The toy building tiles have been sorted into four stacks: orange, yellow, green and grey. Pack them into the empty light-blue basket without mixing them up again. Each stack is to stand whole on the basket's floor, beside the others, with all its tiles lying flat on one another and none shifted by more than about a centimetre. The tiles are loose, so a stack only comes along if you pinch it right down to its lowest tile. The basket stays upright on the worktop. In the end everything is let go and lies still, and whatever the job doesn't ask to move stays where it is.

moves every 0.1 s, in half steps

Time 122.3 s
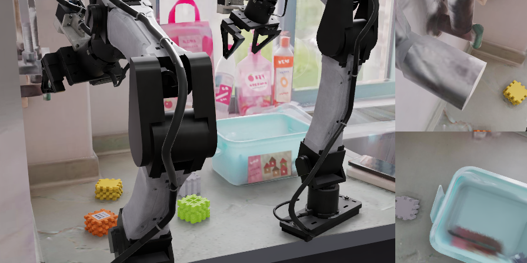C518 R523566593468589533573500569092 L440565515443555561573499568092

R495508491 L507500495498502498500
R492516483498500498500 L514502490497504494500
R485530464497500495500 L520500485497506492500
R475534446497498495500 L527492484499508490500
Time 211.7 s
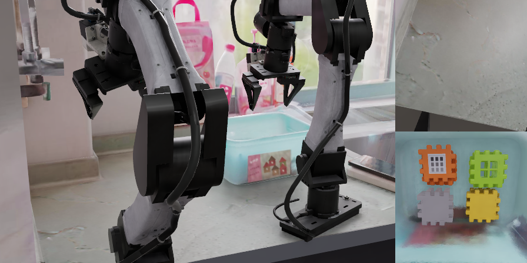C518 R541598599490598519591501542091 L466568490480579558581480556092

done
